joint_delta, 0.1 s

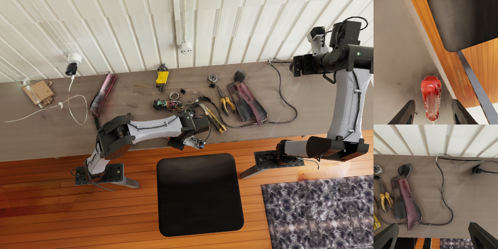R joints -12 76 99 -83 -6 -12, 279 -440 302, 48 1 -88, 2 -100 0, 92. L joints -75 124 94 -69 -5 37, 118 50 22, 6 18 -98, -93 38 1, 49. Camera -148 14 1011, 32 -2 -95, -8 -100 -1

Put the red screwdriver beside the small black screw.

L502499481524501502501
